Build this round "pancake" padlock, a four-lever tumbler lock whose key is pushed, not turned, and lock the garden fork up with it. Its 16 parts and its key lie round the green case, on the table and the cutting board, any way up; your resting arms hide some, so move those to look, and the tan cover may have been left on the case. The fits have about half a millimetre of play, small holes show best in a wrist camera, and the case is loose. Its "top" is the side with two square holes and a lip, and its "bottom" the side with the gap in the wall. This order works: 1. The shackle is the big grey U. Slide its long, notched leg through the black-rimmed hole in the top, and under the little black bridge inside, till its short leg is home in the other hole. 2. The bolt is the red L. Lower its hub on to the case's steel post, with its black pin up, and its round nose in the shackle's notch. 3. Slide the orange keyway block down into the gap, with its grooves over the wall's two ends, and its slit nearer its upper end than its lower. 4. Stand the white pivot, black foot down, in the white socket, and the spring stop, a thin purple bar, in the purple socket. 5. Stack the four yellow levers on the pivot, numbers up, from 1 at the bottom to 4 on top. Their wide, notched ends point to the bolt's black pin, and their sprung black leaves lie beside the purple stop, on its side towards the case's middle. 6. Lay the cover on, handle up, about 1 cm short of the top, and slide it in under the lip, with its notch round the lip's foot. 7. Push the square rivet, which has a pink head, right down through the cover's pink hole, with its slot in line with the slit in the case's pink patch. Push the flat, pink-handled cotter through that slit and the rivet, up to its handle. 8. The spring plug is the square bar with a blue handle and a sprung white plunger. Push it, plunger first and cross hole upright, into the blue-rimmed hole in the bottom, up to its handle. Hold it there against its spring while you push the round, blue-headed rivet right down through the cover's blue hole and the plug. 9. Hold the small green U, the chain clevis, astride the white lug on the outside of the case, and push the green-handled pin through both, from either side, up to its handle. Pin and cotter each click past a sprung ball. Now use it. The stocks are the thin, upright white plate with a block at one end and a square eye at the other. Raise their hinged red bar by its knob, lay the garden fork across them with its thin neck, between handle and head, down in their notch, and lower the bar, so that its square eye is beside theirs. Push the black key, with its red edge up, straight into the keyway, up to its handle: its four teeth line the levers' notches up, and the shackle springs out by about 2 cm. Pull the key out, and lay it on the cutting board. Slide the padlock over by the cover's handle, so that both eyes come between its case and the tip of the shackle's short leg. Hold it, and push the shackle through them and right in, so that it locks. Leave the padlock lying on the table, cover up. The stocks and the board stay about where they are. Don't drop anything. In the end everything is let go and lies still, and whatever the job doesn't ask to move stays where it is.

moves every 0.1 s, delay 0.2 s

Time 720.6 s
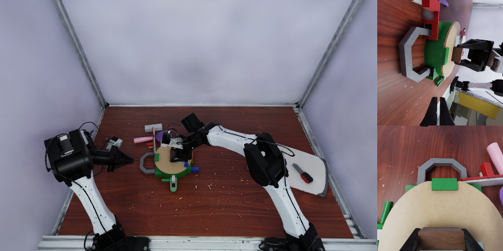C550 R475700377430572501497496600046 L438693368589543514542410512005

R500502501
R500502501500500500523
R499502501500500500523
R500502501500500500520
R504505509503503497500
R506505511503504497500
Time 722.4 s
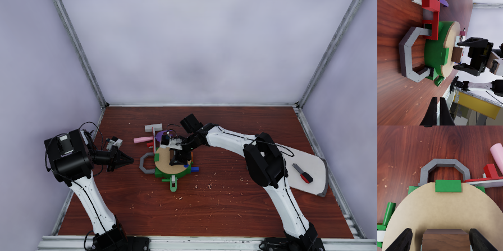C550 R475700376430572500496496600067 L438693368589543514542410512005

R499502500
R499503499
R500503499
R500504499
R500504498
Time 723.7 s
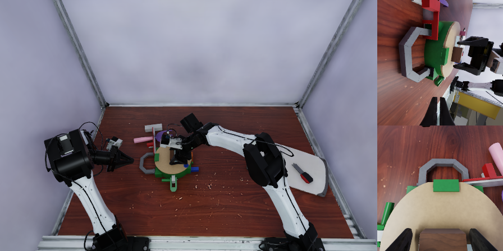C550 R475700377431572500497497600067 L438693368589543514542410512005

R535459498
R540447495503498502500
R545442491503498503500
R548445487503497503500
R547455483501497502500
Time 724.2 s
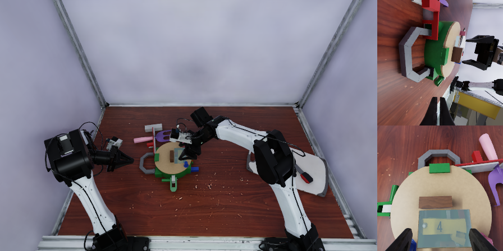C550 R488691380431573502500498600067 L438693368589543514542410512005

R543463482501496501500
R528476483500496500500
R515485484500496500500
R506491486500496500500
R503492488500497501500
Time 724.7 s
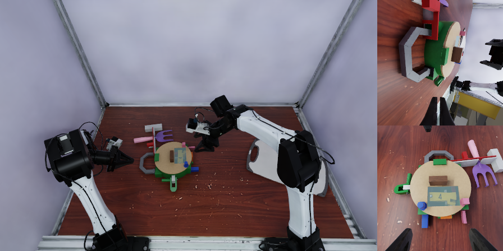C550 R503679378431572503500496600067 L438693368589543514542410512005

R502491489
R501491490
R501490492
R500490495
R499494497
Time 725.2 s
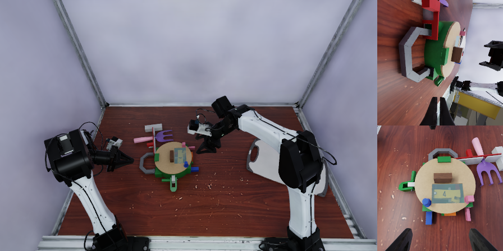C550 R504679376431572501498497600067 L438693368589543514542410512005

R499499498
R499503499
R499503500
R499502500
R499502500
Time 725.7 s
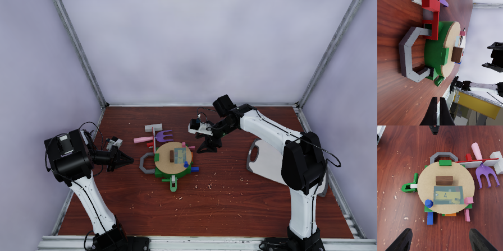C550 R504676375430571501497496600067 L438693368589543514542410512005

R499502500
R499502500
R499502500
R500502501
R500502501
R500502501
R502510507500500501460
R504519513500500502460
R506530521500500504460
R508540528499501506472
R508534525499501505484
R507532525500501506500
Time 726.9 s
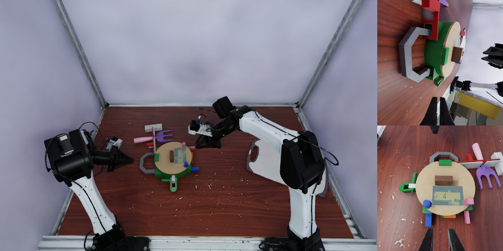C550 R504682378428569500497497600000 L438693368589543514542410512005

R505529526502500507500
R504523522502500507500
R507531524500500506500
R508533525500500507500
R506527522500500506500
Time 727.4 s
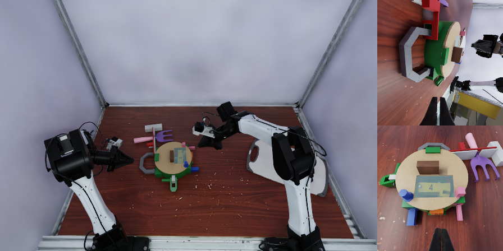C550 R507693386424565501499497600000 L438693368589543514542410512005

R505524522501500506500
R502517521503500506500
R501514521503500506500
R501510518503500505500
R498509514502500504500
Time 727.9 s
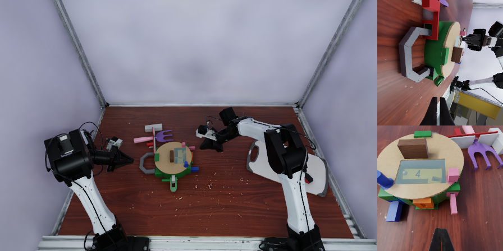C550 R509704391421562500499499600000 L438693368589543514542410512005

R496507511502500503500
R494508510502500503500
R496507509
R496508509
R494508507
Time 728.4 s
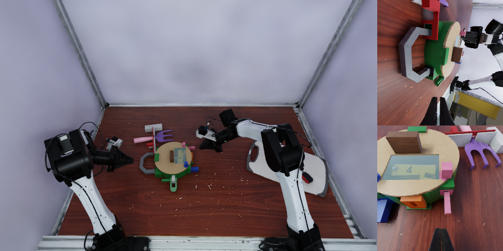C550 R508707393420560501499497600000 L438693368589543514542410512005

R493509506
R492510505
R493508505
R495506505
R497505505
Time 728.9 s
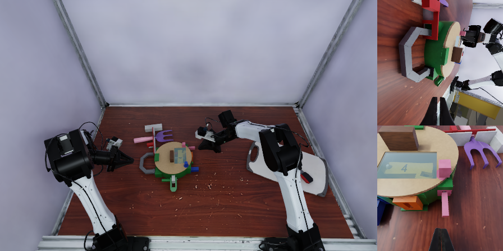C550 R507709393419559501498496600000 L438693368589543514542410512005

R497504505
R497504505
R498504505
R498503503
R499502502
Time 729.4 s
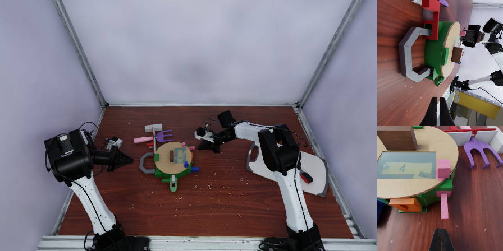C550 R506710394419559501499496600000 L438693368589543514542410512005

hold
hold
hold
hold
hold
